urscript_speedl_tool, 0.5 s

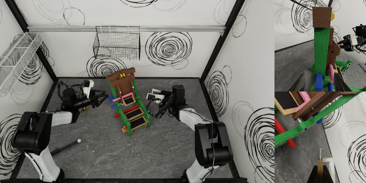R 112 726 574, -58 42 70, 25 -73 64, 8. L -177 694 555, 89 3 46, 44 -34 -83, 51. Camera 897, 1 77 64, 100 -1 0

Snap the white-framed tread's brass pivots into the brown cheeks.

speedl(in_tool([0.158, -0.052, -0.016, -0.23, 0.60, -0.74]), a=5) # right
rq_move(255) # right
speedl(in_tool([0.000, 0.002, 0.002, -0.01, 0.01, 0.00]), a=5) # left
rq_move(115) # left
